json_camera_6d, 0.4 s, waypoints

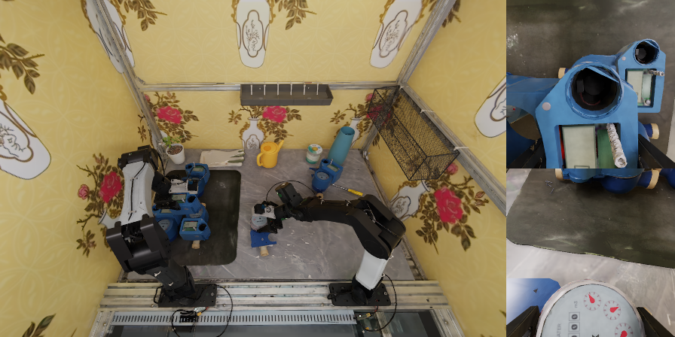R 24 219 871, -78 42 46, -10 -82 57, 74. L -276 113 781, 26 54 80, 3 83 -56, 68. Camera 883, -1 -65 -76
{"right": {"position": [0.024, 0.219, 0.871], "rotation": [-0.615, -0.396, -0.682, -0.104, -0.817, 0.568], "gripper": 0.074}, "left": {"position": [-0.276, 0.113, 0.781], "rotation": [0.964, -0.173, -0.200, 0.032, 0.827, -0.562], "gripper": 0.068}}

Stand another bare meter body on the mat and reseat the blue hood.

{"right": {"position": [0.031, 0.194, 0.834], "rotation": [-0.643, -0.406, -0.650, -0.102, -0.795, 0.598], "gripper": 0.058}, "left": {"position": [-0.276, 0.113, 0.781], "rotation": [0.964, -0.174, -0.201, 0.032, 0.827, -0.562], "gripper": 0.050}}
